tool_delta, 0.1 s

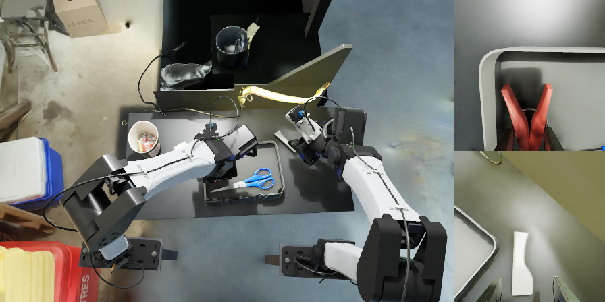R 204 807 311, -39 78 49, 72 -8 69, 47. L -20 847 227, -3 99 13, 99 1 14, 29. Camera 876, 1 95 32, 100 -1 0

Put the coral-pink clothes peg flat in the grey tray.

R500500500500500500501 L503502505501500499497
